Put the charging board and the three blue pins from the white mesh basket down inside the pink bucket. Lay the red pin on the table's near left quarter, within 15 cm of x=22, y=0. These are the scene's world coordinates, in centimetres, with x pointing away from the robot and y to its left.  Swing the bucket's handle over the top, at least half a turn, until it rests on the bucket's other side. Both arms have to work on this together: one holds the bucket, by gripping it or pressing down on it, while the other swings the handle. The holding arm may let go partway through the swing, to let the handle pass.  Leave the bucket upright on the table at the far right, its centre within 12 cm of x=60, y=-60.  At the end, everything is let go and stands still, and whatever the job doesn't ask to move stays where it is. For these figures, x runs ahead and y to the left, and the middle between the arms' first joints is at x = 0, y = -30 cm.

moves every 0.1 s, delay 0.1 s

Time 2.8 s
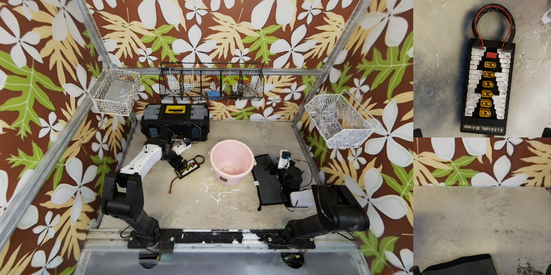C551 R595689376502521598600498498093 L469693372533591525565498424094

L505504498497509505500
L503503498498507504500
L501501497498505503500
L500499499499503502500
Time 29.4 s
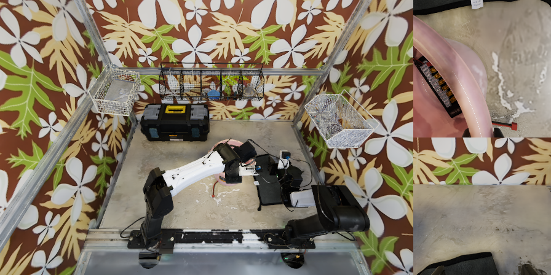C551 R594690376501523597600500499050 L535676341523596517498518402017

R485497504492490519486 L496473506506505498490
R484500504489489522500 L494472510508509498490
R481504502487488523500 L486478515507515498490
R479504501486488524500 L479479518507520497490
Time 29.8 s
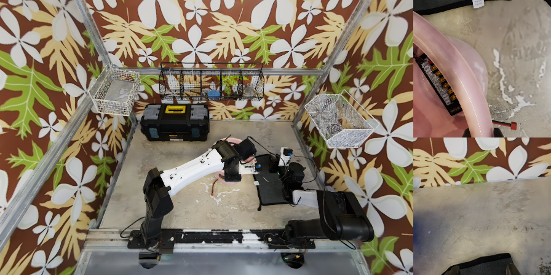C551 R591688378490527596599516506033 L533673342522596517495519402017

R478505500486487525500 L476478520506525495490
R479503501486487525500 L475478519506529494490
R479501501487487525500 L477481517505532494490
R479502501486487525500 L478485516505534494490
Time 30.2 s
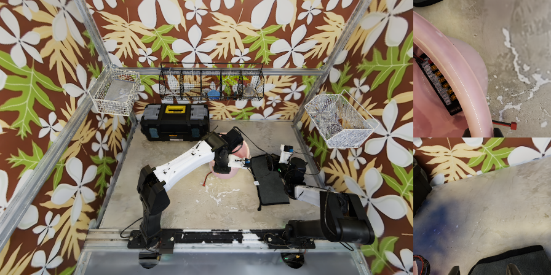C551 R586688379473533590591538514033 L524671350524596514479519404017

R478504500486487525500 L480490515504535494490
R479503499486487525500 L481492515504535494490
R479501499486487525500 L486495512503532494490
R479499500487487524500 L491498511502530494490
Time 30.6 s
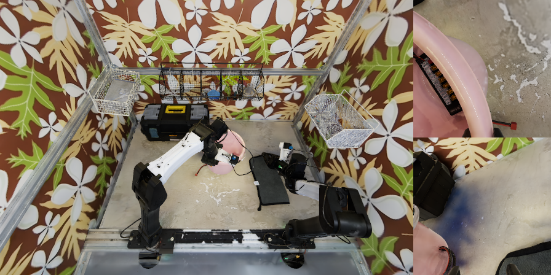C551 R580689380455534583578560517033 L514671358527596507457519412017

R479497501487487524500 L499502507501525494490
R480497500487487524500 L504505505500521494490
R481497500487487525500 L508507500500515494490
R481496500488487525500 L510507498499511494490
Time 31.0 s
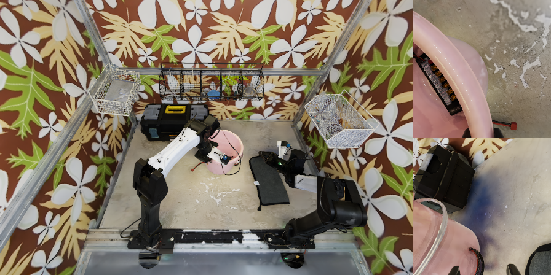C551 R575689381439532573561577517033 L509674361527596501442517421017

R481494500489487525500 L511505498499508494490
R481490501490487524500 L511507498498506495490
R482487502492487524500 L510506498498505495490
R483487502493488522500 L510506497498505495490
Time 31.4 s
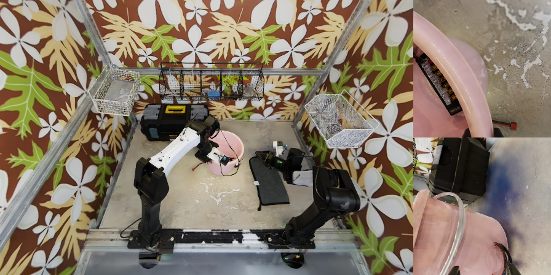C551 R570690381426525562539591511033 L510675361527596500438517423017

R487489501495490517500 L509505496498505495490
R488488500496491515500 L508505496498505496490
R489487501497492514500 L508505496498504496490
R488490501496491515500 L508504496498504496490
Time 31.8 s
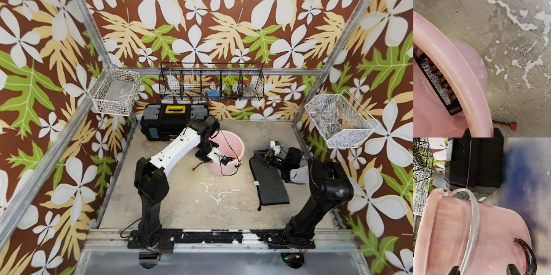C551 R567689382418515555522597506033 L510676362528596500438517424017

R490492501497492512500 L507504496498504496490
R490491500497493511500 L505503495498503497490
R491489500498493510500 L504502496498502498490
R492491500499494507500 L502501496
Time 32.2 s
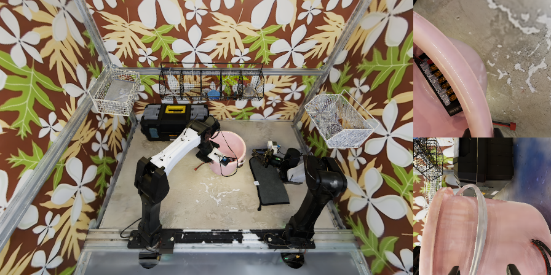C551 R565688383414507550509600501033 L511677362530595499436519425017

R494494500500496504500 L501500496
R496495499501497502500 L501500496
R497497500 L501500496
R498499500 L501500496
